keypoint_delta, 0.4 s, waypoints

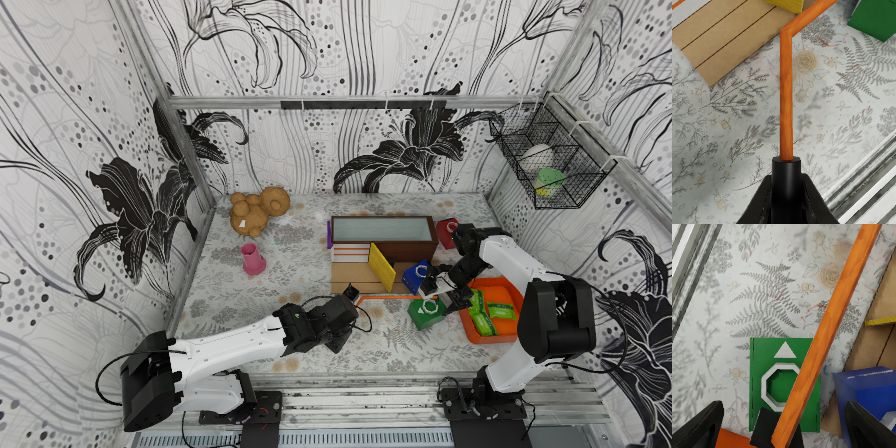R 282 798 392, -40 90 -17, -38 1 92, 88. L 6 785 305, 32 86 39, 77 0 -64, 17. Camera 908, 0 77 64, 100 0 0

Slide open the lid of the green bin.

R500500500502500496498500504 L498513498481502511507501490
